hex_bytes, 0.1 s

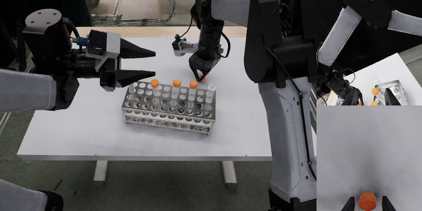R 143 532 510, 1 100 -2, 61 1 79, 36. L -18 308 326, 100 0 0, 0 48 -88, 38. Camera 549, 0 81 59, 100 0 0

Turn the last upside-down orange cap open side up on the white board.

7FD7FD802800800800C418008008008008008009D8
